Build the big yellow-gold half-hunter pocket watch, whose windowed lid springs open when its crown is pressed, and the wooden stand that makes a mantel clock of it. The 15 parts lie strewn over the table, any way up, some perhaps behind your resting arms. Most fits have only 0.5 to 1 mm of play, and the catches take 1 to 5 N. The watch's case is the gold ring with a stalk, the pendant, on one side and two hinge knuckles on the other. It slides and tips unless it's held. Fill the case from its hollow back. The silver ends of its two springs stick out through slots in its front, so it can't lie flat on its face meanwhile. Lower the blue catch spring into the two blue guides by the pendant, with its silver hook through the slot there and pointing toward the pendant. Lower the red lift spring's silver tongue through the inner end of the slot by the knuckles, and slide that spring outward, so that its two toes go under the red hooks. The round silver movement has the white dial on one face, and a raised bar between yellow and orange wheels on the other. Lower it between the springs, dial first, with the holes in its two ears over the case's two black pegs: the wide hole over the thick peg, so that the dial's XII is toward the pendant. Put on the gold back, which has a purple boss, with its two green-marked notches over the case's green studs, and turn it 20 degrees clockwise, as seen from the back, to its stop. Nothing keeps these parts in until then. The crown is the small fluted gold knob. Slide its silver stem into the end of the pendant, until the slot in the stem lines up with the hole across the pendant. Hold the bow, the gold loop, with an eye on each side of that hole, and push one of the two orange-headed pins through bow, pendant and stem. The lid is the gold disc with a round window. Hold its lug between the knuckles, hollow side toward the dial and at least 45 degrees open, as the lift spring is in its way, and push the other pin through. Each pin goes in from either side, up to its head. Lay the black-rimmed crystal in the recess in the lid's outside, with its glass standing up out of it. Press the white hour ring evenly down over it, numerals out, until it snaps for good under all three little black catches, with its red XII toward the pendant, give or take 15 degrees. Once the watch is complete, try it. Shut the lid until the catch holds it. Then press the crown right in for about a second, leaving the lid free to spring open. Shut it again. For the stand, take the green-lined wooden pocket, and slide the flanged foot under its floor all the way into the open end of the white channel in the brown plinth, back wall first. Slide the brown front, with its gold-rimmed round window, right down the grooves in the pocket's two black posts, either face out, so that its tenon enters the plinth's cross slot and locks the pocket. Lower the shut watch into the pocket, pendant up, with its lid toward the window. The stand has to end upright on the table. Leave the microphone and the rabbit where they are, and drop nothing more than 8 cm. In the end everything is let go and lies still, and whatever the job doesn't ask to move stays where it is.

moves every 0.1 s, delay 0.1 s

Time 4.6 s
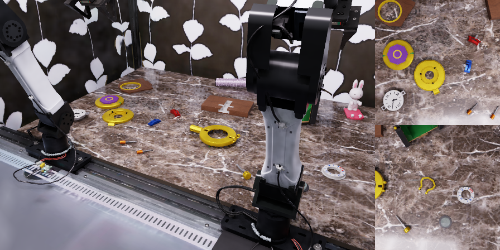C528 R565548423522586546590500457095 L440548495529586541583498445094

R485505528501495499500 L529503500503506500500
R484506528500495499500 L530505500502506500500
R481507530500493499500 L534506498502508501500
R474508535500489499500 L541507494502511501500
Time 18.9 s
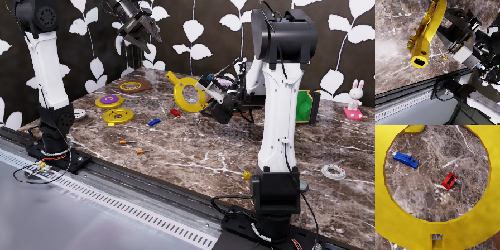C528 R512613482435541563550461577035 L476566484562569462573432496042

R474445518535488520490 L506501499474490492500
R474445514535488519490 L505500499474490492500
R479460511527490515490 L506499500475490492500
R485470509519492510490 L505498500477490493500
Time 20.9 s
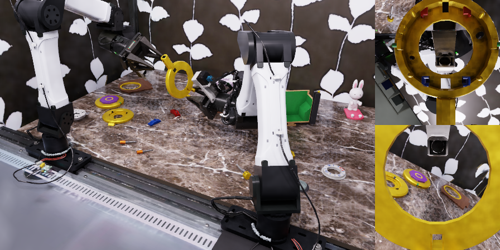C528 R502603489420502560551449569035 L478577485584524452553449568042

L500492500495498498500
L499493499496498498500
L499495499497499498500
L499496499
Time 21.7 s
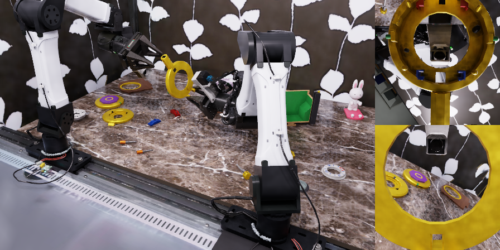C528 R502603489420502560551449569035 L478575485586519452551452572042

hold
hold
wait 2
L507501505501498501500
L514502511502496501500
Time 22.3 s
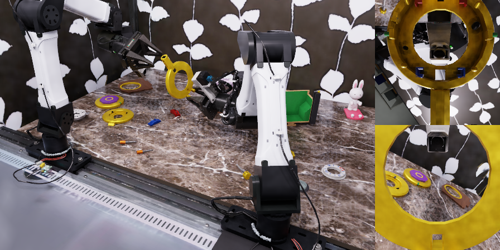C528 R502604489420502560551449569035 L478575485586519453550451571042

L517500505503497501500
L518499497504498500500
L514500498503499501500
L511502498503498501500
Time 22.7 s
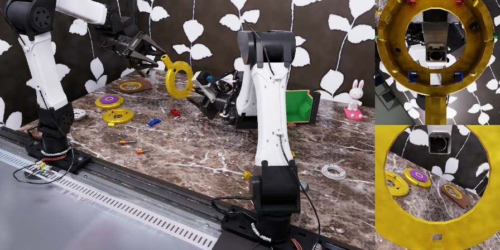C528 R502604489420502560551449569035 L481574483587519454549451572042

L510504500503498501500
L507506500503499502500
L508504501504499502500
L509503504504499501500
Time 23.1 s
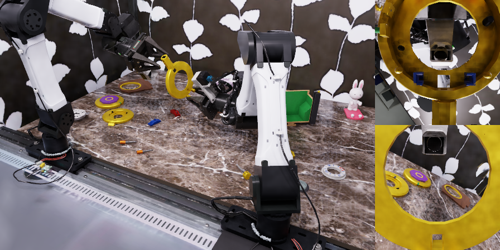C528 R502604489420502560551449569035 L483575480586519453550452572042

L510504503504498501500
L510504502504498501500
L510504501504498501500
L510503501505499500500
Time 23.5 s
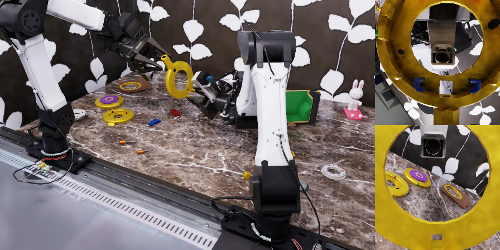C528 R502604489420502560551449569035 L485575479586519453550453572042

L509505501504499500500
L507504503504498501500
L506503505504498501500
L505501506505498500500
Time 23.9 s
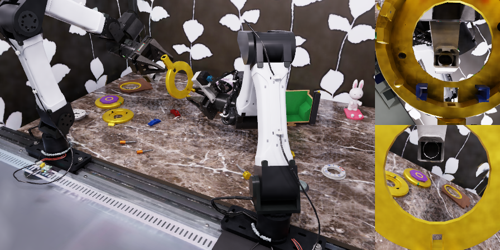C528 R502604489420502560551449569035 L486576478586519452551453572042

L504501506505498500500
L504501506505498500500
L504501505505498500500
L504501505504499500500
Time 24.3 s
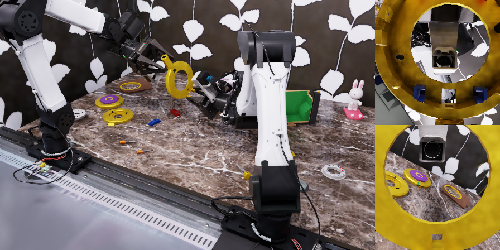C528 R502604489420502560551449569035 L486576478586520453551452572042

L503500503503499500500
L502500502
L501499502
hold
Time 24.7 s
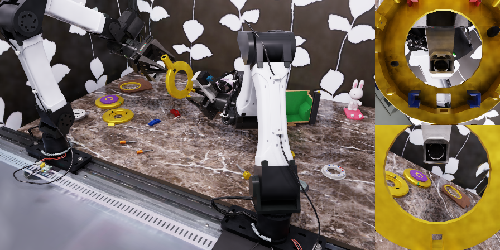C528 R502604489420502560551449569035 L487577479586522454550450571042

hold
L500499500500500500466
L500499500500500500466
L500499500500500500483
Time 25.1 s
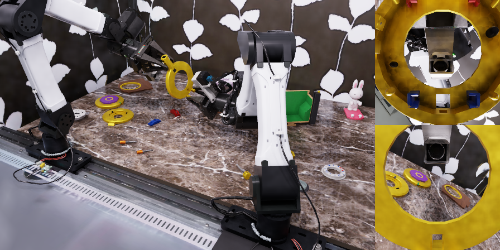C528 R502604489420502560551449569035 L487577479586522454550450571023

L500499500500500500488
L500499500500500500488
L500499500500500500488
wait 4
R500500500500500500514
R500500499500500500514
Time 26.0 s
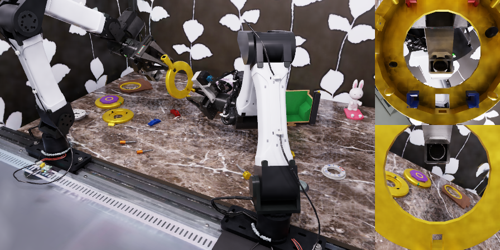C528 R502604489420502560551449569036 L487577479586522454550450571021

R500500499500500499511
R500502499 L500498500
R500503499 L500497500
R500503499 L500497500
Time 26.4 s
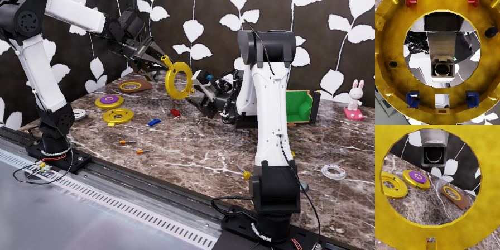C528 R502603489420502560551449569047 L487577479586523455550451571021

R500503499 L500497500
R500503499 L500497499
R500503499 L500498499
R500504499 L500498499
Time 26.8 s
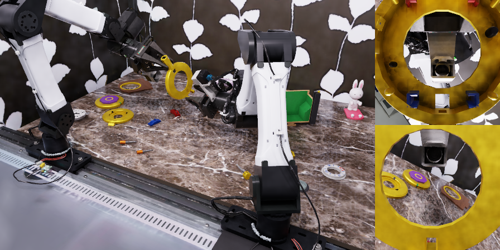C528 R502603489420502560551448569047 L487577479586523455550451571021

R500504499 L500498499
R500503499 L500498499
R500503499 L501498499
R500503499
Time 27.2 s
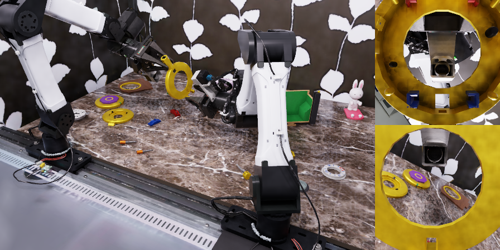C528 R502603489420502560550448569047 L487577479586523455550451571021

R500503499
R500502499
R500502499
R500502499
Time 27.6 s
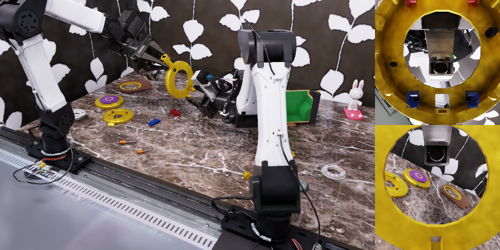C528 R502603489420502560550448569047 L487576479586522455550450571021

R500502499
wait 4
R502501499499501501500
R504500499
R508500496499502500500
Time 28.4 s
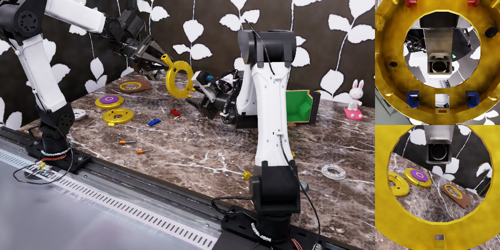C528 R502604489420503560550449570047 L487576479586522454550450571021

R511498495499503500500
R516496492499504500500 L498509497506503501490
R518495491499505500500 L496517494512505503490
R518499493495506500500 L497518494514506504490
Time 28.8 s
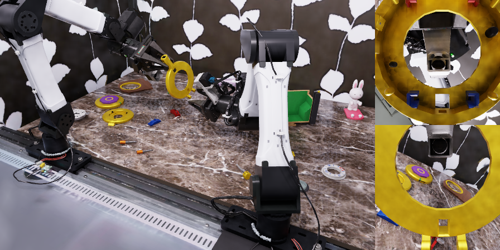C528 R505604486422505562552451570047 L487577479586522454551448569021

R517504496492508500500 L500519497515506505490
R517508499489509500500 L501518500514505505490
R518511499487510500500 L502518501514505505490
R524510498483513500500 L503521501517506506490
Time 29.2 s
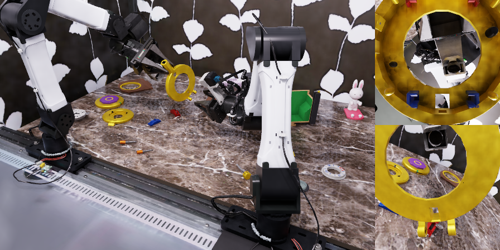C528 R509605484426509566557455569047 L487580477582529451556441558021

R530507495480516500500 L504523501521508506490
R534504493479518500500 L505526501523509507490
R535504492477519500500 L504527501525510507490
R535509491475519501500 L503529501525510508490
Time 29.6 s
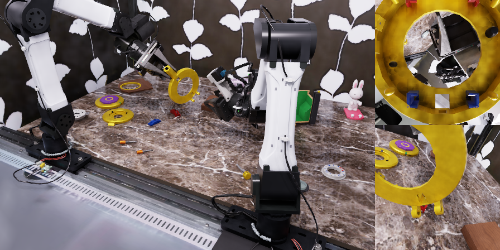C528 R518604482437521575566465566047 L490584476577540450561433542021

R534513490473520501500 L503529501526510508490
R535514488473520502500 L502529502526510508490
R534512488474520501500 L502529503527510508490
R535507489475520501500 L503528505527510508490
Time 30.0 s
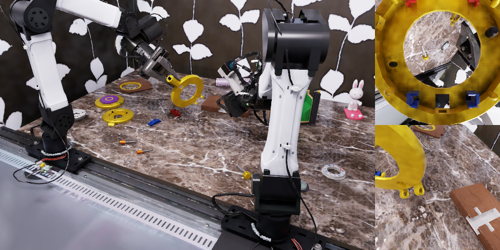C528 R528604479452538579578478558047 L491590474570553452567429519021

R535501492477520501500 L503528505527509508490
R536498492478520501500 L504528506528509507490
R535498491478520501500 L504527508528509507490
R528491497486515501500 L504527509529510507490
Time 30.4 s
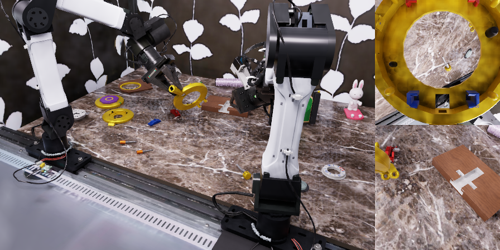C528 R538604476467554577588488546047 L493595471562566458571430495021

R521483505494511500500 L504528510529510507490
R513484506499506500500 L504528510530510507490
R507487506501504500500 L505528511530509506490
R505489505 L504528511530509506490
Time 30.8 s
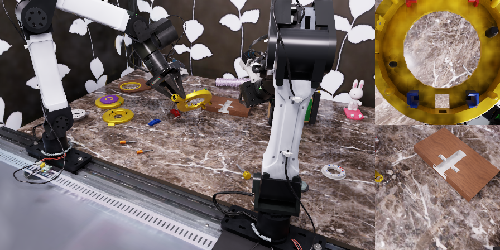C528 R544602475475561575592491538047 L495600470555577468571436471021

R504490505 L503530512530509507490
R503489506 L502530512530508507490
R503489506 L503530512530508507490
R503489506 L503529512530508507490
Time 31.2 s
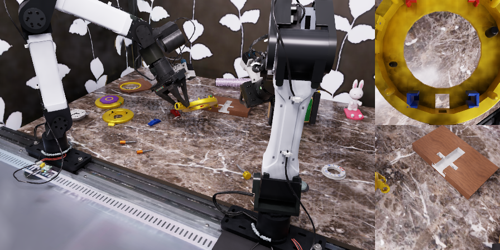C528 R544602475475561575592491537047 L497606468550584480568447449021

R502491505 L504528513531508507490
R501495503 L504527515531508506490
L504526515531508506490
L504525516531508505490
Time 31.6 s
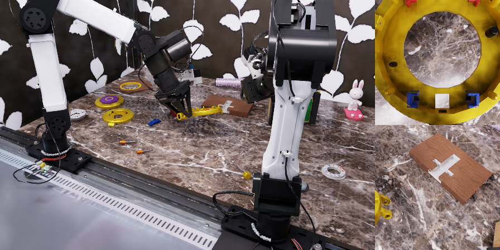C528 R545600477476560576593491536047 L499612465546589494562463431021

L505523515532507505490
L505523515531507504490
L506522514530506504490
L503521515523504504490
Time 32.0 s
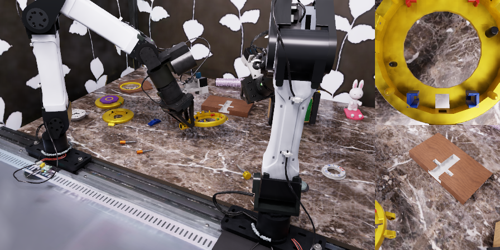C528 R545600477476560577593491536047 L501618463543590508554481418021

L501518516518501503490
L498515516514499502490
L497514515512498502490
L497514513510498503490
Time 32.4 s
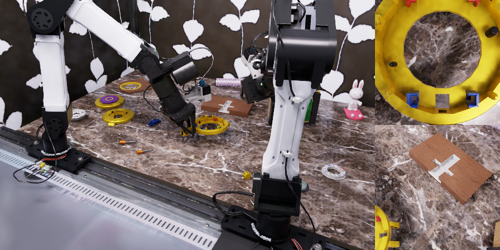C528 R545600477476560577593491536047 L501623463542589514550490414021

L497514512509498503490
L496515512509498503490
L496514512509498503490
L496511512509498503490
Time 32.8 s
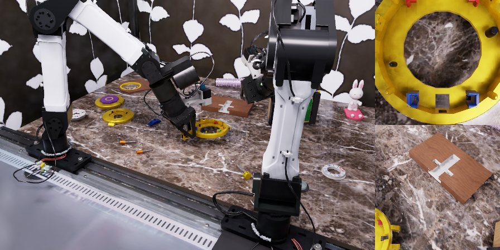C528 R545600477476560577593491536047 L501625462542590514549491413021

L496508513509498503490
L496506514509498502490
L496506515509497502490
L496506514509497502490
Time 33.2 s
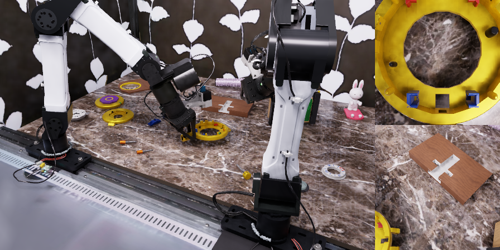C528 R545600477476560577593491536047 L501626462541590514549491413021

L496506513508497502490
L497504511507498502490
L498501508505499501490
L499499505503499500490
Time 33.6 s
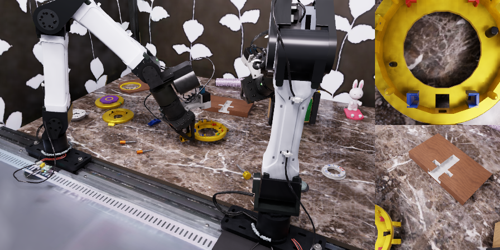C528 R545599477476560577593491536047 L501628464540590520550497413021

L500499502
hold
hold
L502501499
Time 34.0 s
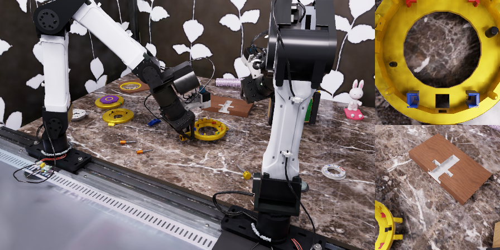C528 R545599477476560577593491536047 L501628466539589523551499414021

L503502499499500498490
L503505499
L501507499499500500490
L500509499
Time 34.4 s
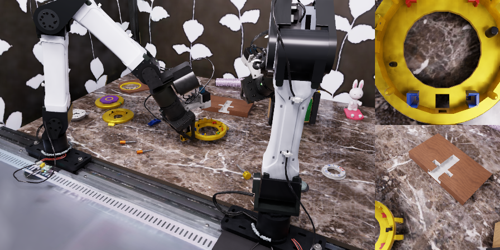C528 R545599477476560577593491536047 L501628466540589523551499414021

L499510499
L499508499
L499506499
L500503499
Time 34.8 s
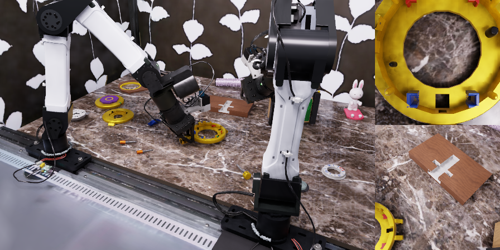C528 R545599477476560577593491536047 L500631466540589523551499414021

L500503499
L500502499
L500502499
L499502499
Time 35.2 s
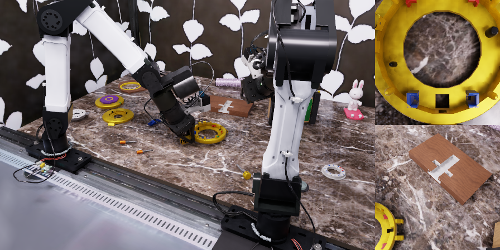C528 R545599477476560577593491536047 L501631466540589523551499414021

L499502499
L499502499
L499502499
L499502499
L499502498
L498502498
L498502498
L498502499
L498502499
L498502499
L498501499
L498501499
L498501499
L498501500
L498501500
L498501500
L498501499
L498501499
L498501499
L498501500500500502514
L498501500500500502513
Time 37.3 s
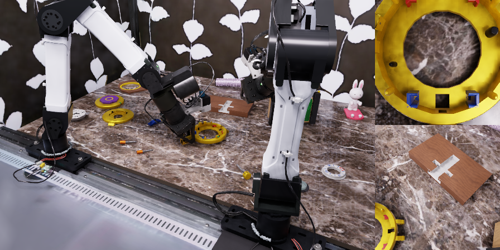C528 R545599477476560577593491536047 L501631465540589523551499414021

L500500500500500501510
L502498502
L502498502
L502498501
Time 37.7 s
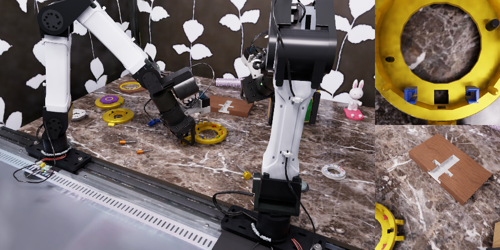C528 R545599477476560577593491536047 L500632465539590521550499413032

L502498501
L503498501
L502498502
L502498501
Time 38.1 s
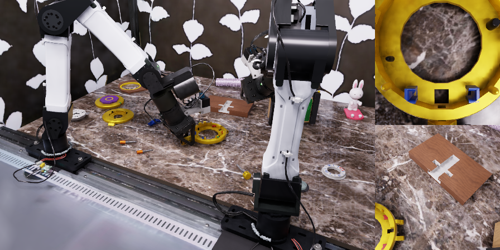C528 R545599477476560577593491536047 L500632465539590521550499413032

L502498501
L502498501
L502498502
L502498502
L502499501
L502499501
L502499501
L502499501
L502499501
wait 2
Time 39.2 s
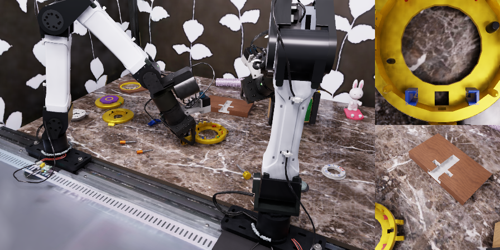C528 R545599477476560577593491536047 L500631465539589522550499414032

hold
L500498500501500499500
L500496501
L500492501501499497500
L499488501501499496500
L499482500501500495500
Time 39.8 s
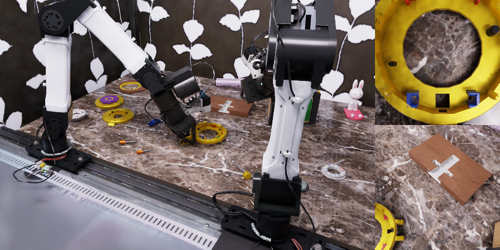C528 R545599477476560577593491536047 L501631465540589523551499414032

L499477500500500493500
L492480503498493495500
L484486505495486497500
L479494508493480500500
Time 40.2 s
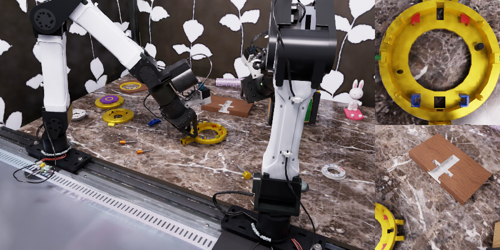C528 R545599477476560577593491536047 L502625466545586524552496415032

L475499511492477502500
L474500514491475503500
L475499515491474503500
L477496514491473503500
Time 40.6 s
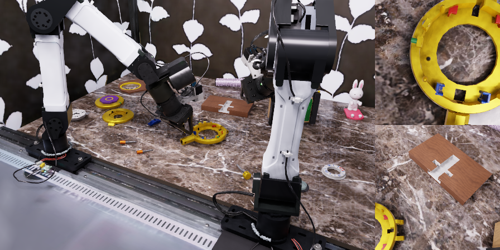C528 R545599477476560577593491536047 L497625469539588526569491428032

L480493514491473502500
L481492514491473501527
L480494513491474501527
L478495512491474502514
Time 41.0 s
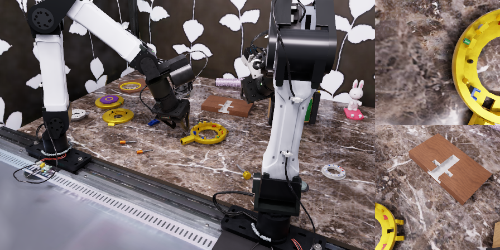C528 R545599477476560577593491536047 L493625473531591528585487448052

L479495511490474502500
L480494511490474502500
L480496510490474502500
L479498508489474503500
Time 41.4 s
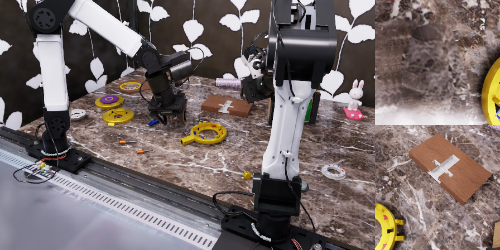C528 R545599477476560577593491536047 L489624479523593528595485472059

L478499507488475504500
L477501507488475504500
L477502506487475505500
L476503505487475505500
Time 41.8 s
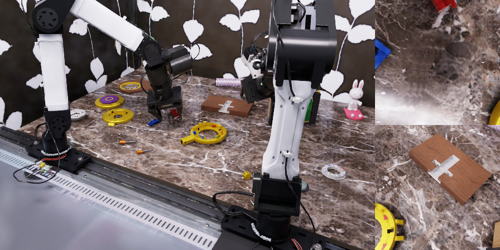C528 R545599477476560577593491536047 L485622483517595526599483498059

L477502505487475505500
L477502504487475505500
L477502503487475505500
L477502503487475505500
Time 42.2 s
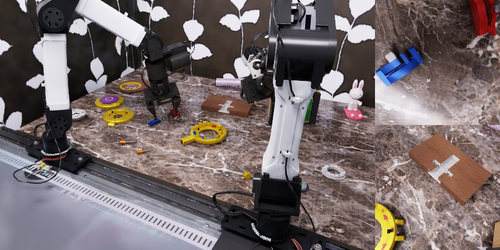C528 R545599477476560577593491536047 L481622488510597521596485523059

L477501503487474505500
L477501502487474505500
L478501501487475504500
L481501496488482504500
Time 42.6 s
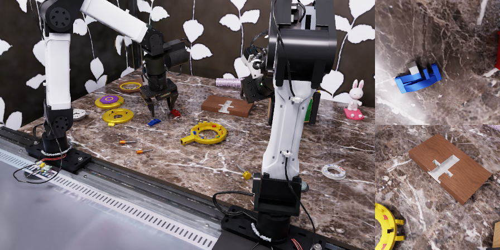C528 R545599477476560577593491536047 L478621493505599515587489547059

L483501496490485504500
L486501496491488504500
L486501497491489504500
L486501498492490503500
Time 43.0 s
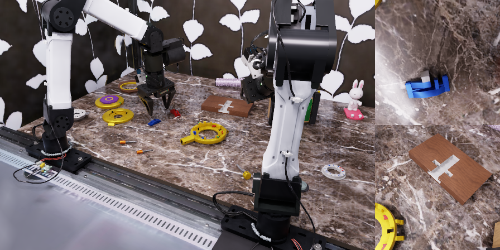C528 R545599477476560577593491536047 L475621495503599510580492560059

L486501498492490503500
L487500497492490503500
L488500496492492504500
L489501494493494504500
